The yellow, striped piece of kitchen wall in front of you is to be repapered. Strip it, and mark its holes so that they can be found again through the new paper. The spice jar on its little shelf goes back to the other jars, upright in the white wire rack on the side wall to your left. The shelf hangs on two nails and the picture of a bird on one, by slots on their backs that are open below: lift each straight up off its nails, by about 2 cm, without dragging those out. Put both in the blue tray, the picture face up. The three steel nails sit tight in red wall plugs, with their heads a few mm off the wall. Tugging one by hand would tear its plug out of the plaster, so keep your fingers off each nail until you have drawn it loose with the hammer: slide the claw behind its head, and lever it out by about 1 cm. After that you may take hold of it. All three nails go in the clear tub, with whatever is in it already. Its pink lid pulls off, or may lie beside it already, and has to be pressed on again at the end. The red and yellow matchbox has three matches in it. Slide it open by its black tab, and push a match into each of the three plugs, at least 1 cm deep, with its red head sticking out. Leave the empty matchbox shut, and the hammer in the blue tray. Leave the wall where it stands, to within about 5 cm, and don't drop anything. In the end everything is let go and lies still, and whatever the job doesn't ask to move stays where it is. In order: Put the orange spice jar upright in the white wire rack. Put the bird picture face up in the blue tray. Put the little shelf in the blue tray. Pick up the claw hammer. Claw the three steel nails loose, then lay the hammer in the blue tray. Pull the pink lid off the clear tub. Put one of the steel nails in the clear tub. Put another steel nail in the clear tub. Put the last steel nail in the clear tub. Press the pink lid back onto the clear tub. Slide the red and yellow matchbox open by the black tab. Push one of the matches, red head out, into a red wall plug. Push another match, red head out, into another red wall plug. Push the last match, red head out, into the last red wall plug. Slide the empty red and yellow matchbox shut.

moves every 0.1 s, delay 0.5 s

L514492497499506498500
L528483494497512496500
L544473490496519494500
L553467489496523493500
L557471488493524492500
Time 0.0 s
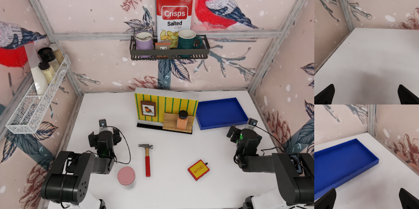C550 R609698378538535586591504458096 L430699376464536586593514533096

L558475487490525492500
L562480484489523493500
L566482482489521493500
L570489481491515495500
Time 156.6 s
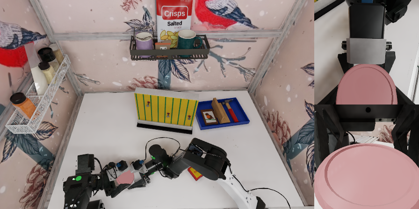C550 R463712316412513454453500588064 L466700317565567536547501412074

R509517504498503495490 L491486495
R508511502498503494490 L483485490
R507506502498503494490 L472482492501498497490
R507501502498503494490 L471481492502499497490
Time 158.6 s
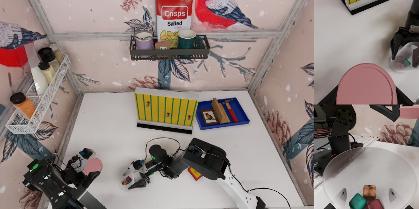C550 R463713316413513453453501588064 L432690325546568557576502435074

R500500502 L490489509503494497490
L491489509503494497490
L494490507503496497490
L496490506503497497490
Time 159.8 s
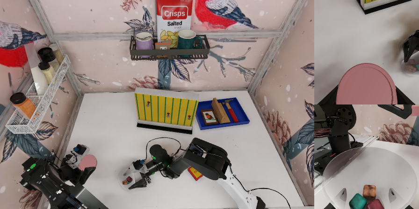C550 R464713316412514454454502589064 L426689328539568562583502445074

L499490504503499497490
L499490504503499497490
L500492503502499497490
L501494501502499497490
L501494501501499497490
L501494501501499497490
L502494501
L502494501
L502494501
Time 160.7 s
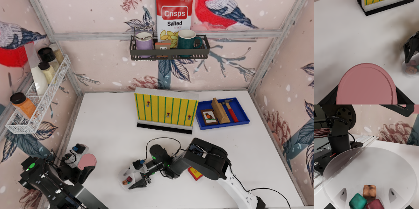C550 R464713316412515454454502589064 L426688329539567563584502445074

L502494501
L502494501
L502495501
L501497500
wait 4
R500500500500500500533
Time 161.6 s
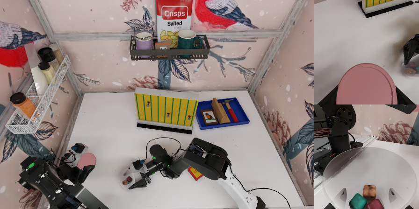C550 R464713316412515454454502589064 L426687329540566564584502446074

R500500500500500500533
R500499499501499501522
R499495497501498503500
R499494496502498503500
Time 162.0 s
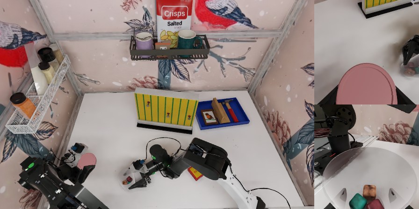C550 R464713316412515454454502589064 L426687329540566564584501446074

R498494496502498503500
R512490502502497503500
R525487510502497504500
R538481516502498504500
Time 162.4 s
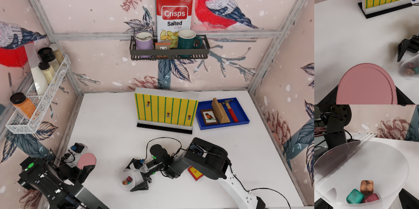C550 R464714318412517457457504590095 L426687329541566564584500446074

R542474520502498506500
R532465522503508506500
R522460524504518506500
R510456529504530505460
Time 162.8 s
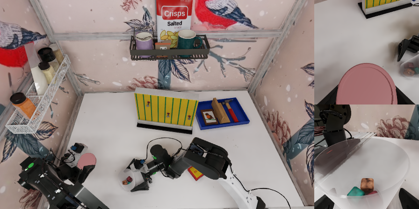C550 R466716318411518457458505590095 L426687329541566564584500446074

R499452536505540505460
R494450544505547505465
R493450547504550506486
R496451550503553506492
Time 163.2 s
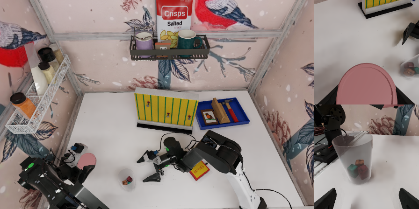C550 R480712329408519467468507594095 L426687329541566564584500446074

R500453553503555505500
R504455553501556504500
R505455554501557504500
R507453554501558504500
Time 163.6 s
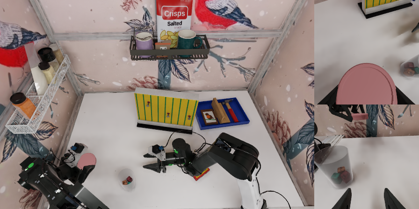C550 R483702338403522504505503600047 L426687329541566564584501446074

R511454551501558504500
R514458548501558503500
R516467545500558501500
R517481544498556499500
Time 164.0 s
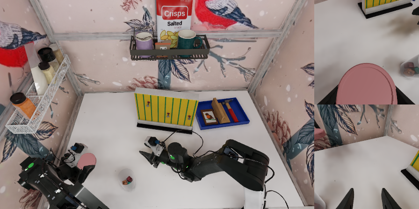C550 R481692351417521552553500585043 L426687329541566564584501446074

R518490541496555497500
R520506542497543496500
R522520545498531495500
R523531541498518494500
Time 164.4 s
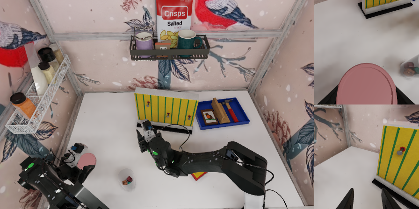C550 R481673366456516588590501544043 L426687329541566564584501446074

R516530540498510496500
R506517531499504500500
R497504527501500503500
R489498516502497504500
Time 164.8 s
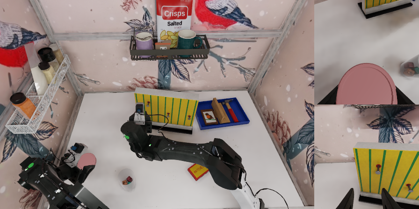C550 R482665381502517599600503498043 L426687329541566564584501446074

R487501509501496503500
R486504504501496503500
R486504503501497503500
R486504503501497503500
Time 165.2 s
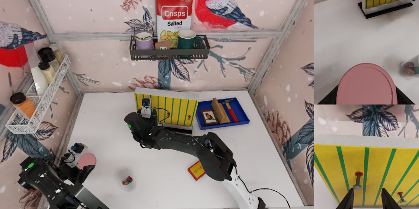C550 R492674395519519596598496482043 L426687329541566564584501446074

R486504503501497503500
R487505502501497503500
R487505502501497503500
R487505502501497503500
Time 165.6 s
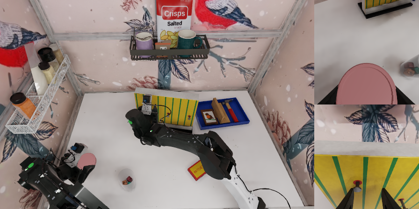C550 R492672397519519596598496482043 L426687329541566564584501446074

R487505502501497503500
R487505502501497503500
R487505502501497503500
R488504501501497503500
R491501500501497502500
R494498499501498502500
R495496499
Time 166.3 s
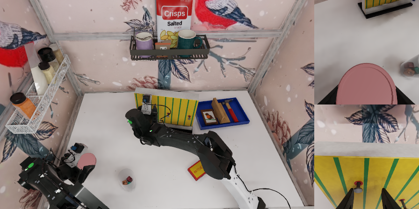C550 R492672397518519597598497482043 L426687329541566564584501446074

R496497499
R496497499
R496497499
R496497499
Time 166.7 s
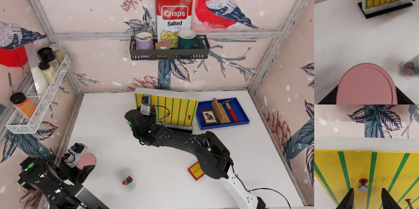C550 R490674398517519597599497483043 L426687329541566564584501446074

R497497498
R497497498
R497497498
R497497498
R497498498
R497497501501498501500
R497496504501497501500
R497497505501497501500
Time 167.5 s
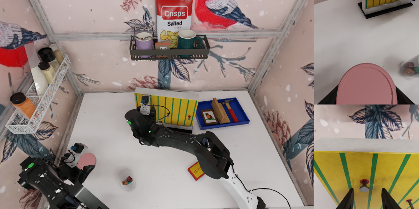C550 R490674398516519597599498484043 L426687329541566564584501446074

R499498504
R500499503
R501500502
R501500502
R501501502500500500468
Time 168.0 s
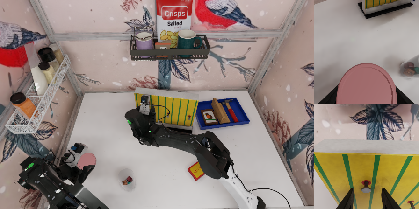C550 R489674398514518597599499486043 L426687329541566564584501446074

R502500502500500500468
R502501502500500500483
hold
hold
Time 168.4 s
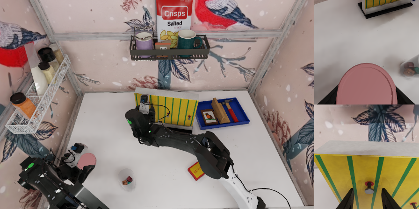C550 R488673399513518598599499487043 L426687329541566564584501446074

hold
R500501499500500500500
R499501495500501500500
R499501494
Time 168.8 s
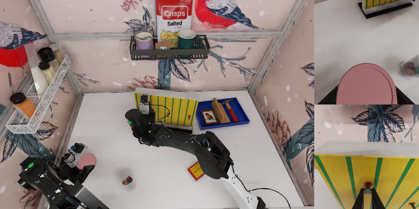C550 R488673399514518597599498486013 L426687329541566564584501446074

R500501493500502500500
R500501490500503500500
R500501490501503500500
R500501487501504500500
R499501486501504499500
R499501486501504500500
R500501485501504500500
R500501485501504500500
R501501487501504500500
R501501486501504499500
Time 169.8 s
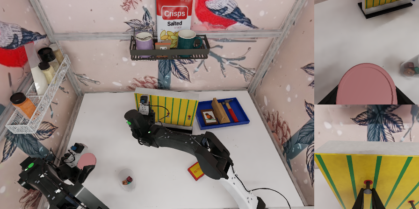C550 R488673397515517597599499485013 L426687329541566564584501446074

R501501485501504499500
R501501486501504499500
R501501488501504500500
R504501492500504499500
